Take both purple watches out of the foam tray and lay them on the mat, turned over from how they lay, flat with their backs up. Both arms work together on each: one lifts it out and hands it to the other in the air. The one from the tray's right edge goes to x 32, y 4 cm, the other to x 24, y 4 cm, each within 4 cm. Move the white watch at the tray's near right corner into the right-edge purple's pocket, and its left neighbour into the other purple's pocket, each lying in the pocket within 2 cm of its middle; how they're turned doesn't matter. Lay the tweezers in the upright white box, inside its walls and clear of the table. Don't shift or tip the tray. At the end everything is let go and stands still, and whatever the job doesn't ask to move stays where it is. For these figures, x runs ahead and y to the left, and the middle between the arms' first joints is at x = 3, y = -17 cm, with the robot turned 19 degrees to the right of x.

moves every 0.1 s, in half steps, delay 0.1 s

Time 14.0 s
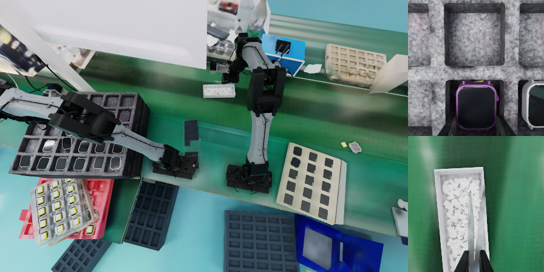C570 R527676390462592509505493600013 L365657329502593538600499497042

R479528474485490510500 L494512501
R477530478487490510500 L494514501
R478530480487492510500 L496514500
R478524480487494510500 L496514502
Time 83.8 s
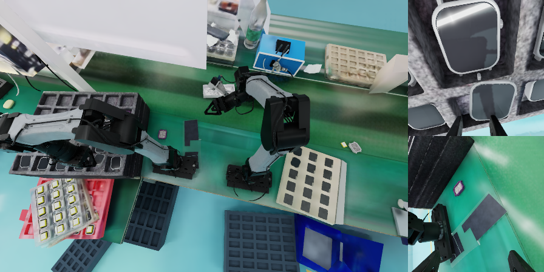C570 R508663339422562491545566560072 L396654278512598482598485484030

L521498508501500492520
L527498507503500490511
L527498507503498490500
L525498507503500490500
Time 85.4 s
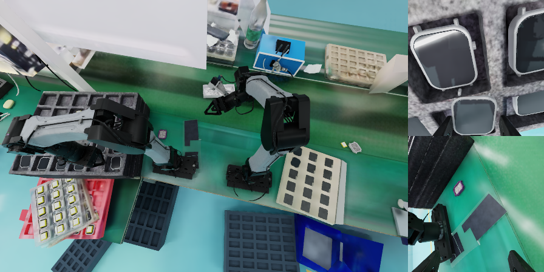C570 R508663339422562491545566560072 L401655281509599490598489481049

L486498498501502508493
L488498497501502506486
L490498497499500506486
L488498497499500506486
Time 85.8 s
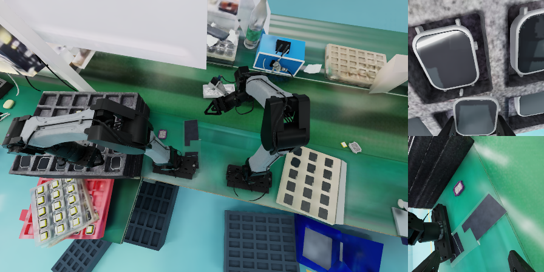C570 R508663339422562491545566560072 L401656281508599491598490481042

L488498497499500506487
L490498497499500506493
L492498499499500506493
L492498499498500504493
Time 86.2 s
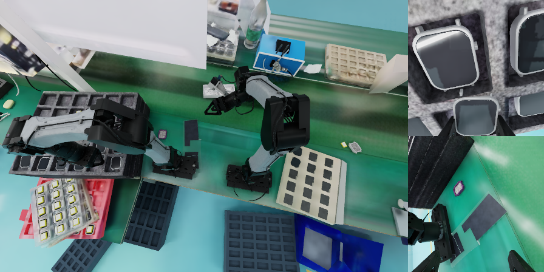C570 R508663339422562491545566560072 L401656281508599491598490480041

L492498499
L492498499
L492498499
L492498499
L492498499
L492498499
L492498499
L492498499
L492498499
L494498499
L494498499
L494498501
L494498501
L494498501
L494498501
L494498501
L494498501
L494498501
L494498501
L494498499
L496498498
hold
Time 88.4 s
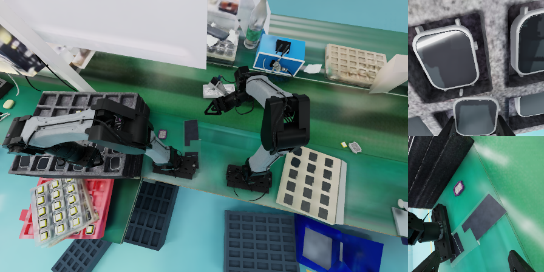C570 R508663339422562491545566560072 L400655281507599491598492480041

hold
hold
L504500502
L506500501
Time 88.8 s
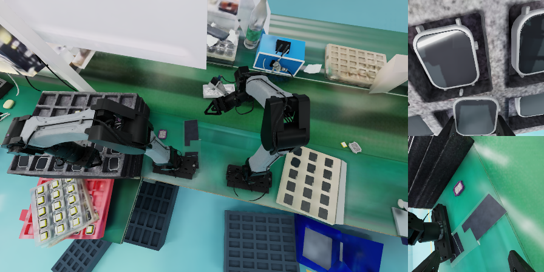C570 R508663339422562491545566560072 L399655280505599490598493480041

L508500503
L510500503
L512500503
L512500503
L510506503502502496479
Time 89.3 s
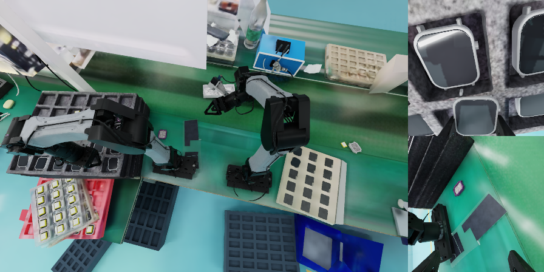C570 R508663339422562491545566560072 L398655280504599490598494480041

L508510503502506496490
L504514502502516496490
L502518502502526496490
L502522502504526496490
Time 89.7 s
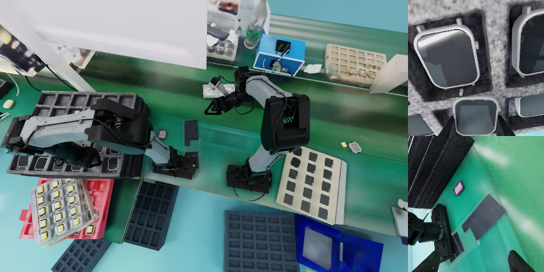C570 R508663339422562491545566560072 L398655280504599490598494479041

L504526500504524496490
L504530500506522495490
L506534499507518493490
L506538501507512493490
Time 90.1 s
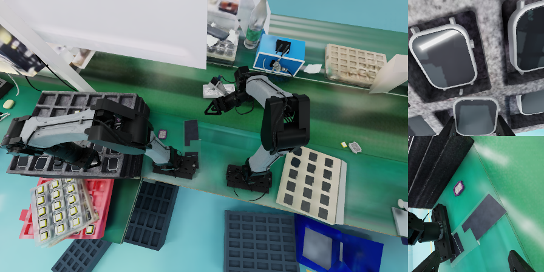C570 R508663339422562491545566560072 L398655280504599491596494473041

L506542499507510493490
L506544499507508493490
L506548499507508493490
L506546499507508493490
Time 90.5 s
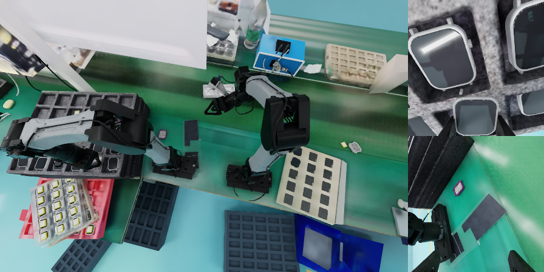C570 R508663339422562491545566560072 L398656280503600493596495471041

L506544499505506491490
L506544499505506491490
L506544499503506492490
L506544499503506492490
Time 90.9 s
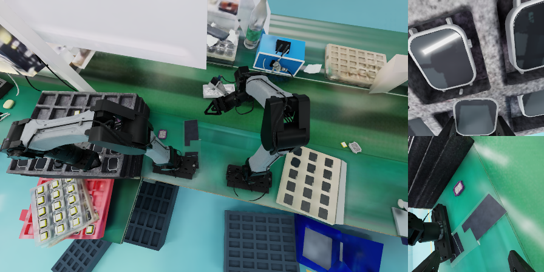C570 R508663339422562491545566560072 L398656280503600494595495471041

L506544499503506492490
L506544499503506492490
L506544499503506492490
L506544499505506493490
L506544499509506495490
L508546499512506497490
L506546499512506499490
L506544499514504500490
L508546499514504498490
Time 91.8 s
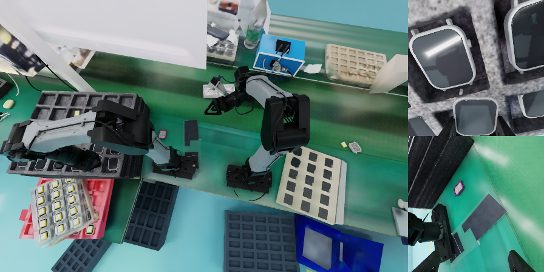C570 R508663339422562491545566560072 L398656280501600498595499469041

L508546499514504498490
L508546499514502498490
L508544499514502500490
L508544499516502500490
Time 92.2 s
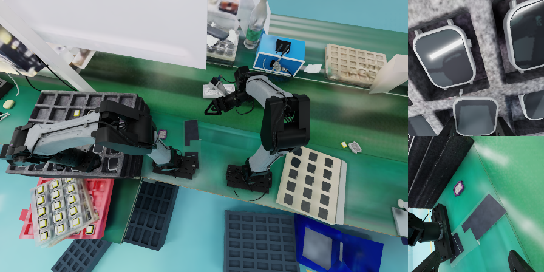C570 R508663339422562491545566560072 L398656280497600502595503469041

L508544499516502500490
L508544499516502500490
L508544499514502498490
L508544499512502497490
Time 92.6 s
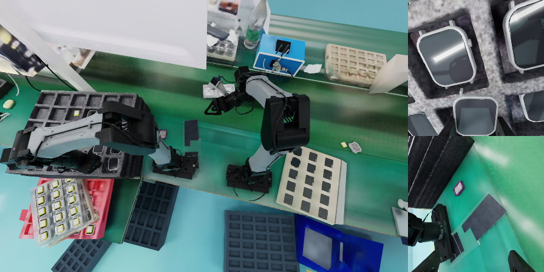C570 R508663339422562491545566560072 L398656280494600507595508469041

L508544499509500495490
L508544499507500493490
L508544499505500493490
L508544499505500493490
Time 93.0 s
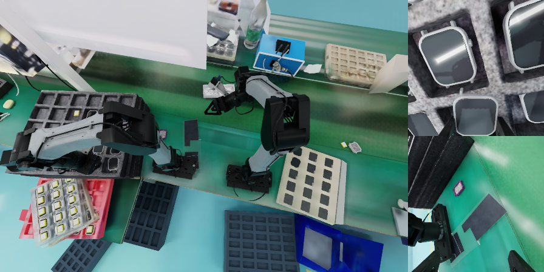C570 R508663339422562491545566560072 L398656280493599508595509469041

L508544499505500493490
L508544499505500493490
L508544499505500493490
L508544499505500493490
L508544497506500495490
L509542493506500499490
L509542489508500501490
L509540487508500501490
L510542483506500501490
L510540481504500502490
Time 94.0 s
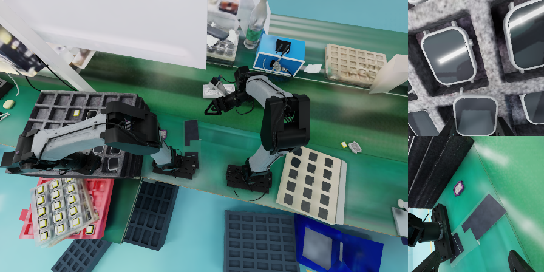C570 R508663339422562491545566560072 L398656280491599510594512469041

L510540481502496502490
L510540481
L510542483
L510542483
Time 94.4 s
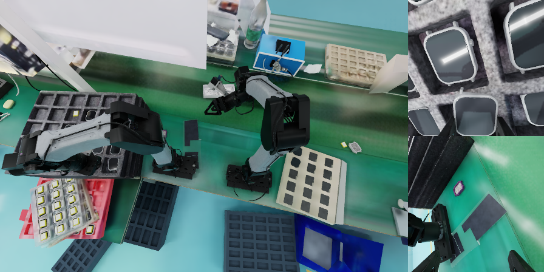C570 R508663339422562491545566560072 L398656280487598512594516470041

L510542483
L510542483
L510542483
L510542483497498494490
